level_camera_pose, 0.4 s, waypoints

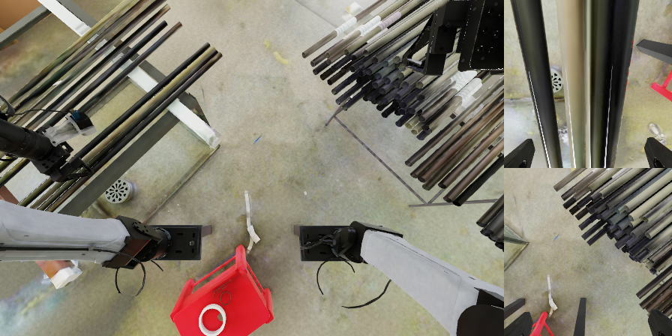R 261 238 210, -1 89 46, 100 1 0, 95. L -466 510 142, 4 100 -3, 74 -5 -67, 94. Camera 539, -1 97 23, 100 1 0
R565559303499589546600501500095 L384628285504600497574495433094

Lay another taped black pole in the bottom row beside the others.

L382636287500600499575499434095
